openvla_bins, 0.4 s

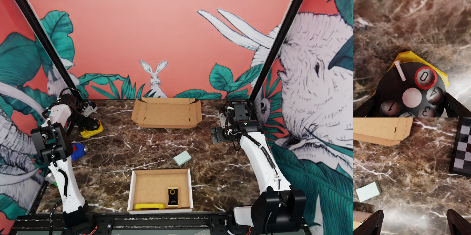R 204 80 815, -9 17 98, 98 -14 12, 83. L -496 45 1034, 15 36 92, 91 33 -27, 89. Camera 870, 0 -64 -77

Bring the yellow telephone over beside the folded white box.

128 128 128 128 128 128 219 129 100 90 131 126 128 185
